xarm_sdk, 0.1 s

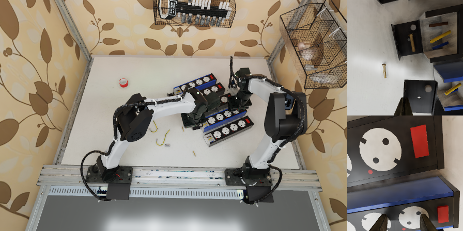R 331 -278 59, 8 2 -100, 23 -97 0, 40. L 237 -59 69, 15 1 -99, 25 -97 2, 2. Camera -184 17 884, 50 1 -87, 2 -100 0
right.set_servo_cartesian([330.5, -278.1, 58.7, -179.8, -5.0, 13.1])
right.set_gripper_position(359)
left.set_servo_cartesian([236.7, -59.2, 68.8, 178.6, -8.4, 14.7])
left.set_gripper_position(15)

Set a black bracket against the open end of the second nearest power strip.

right.set_servo_cartesian([327.7, -278.3, 52.7, -179.8, -4.1, 13.1])
right.set_gripper_position(357)
left.set_servo_cartesian([230.3, -68.6, 52.0, 179.6, -9.4, 25.2])
left.set_gripper_position(0)
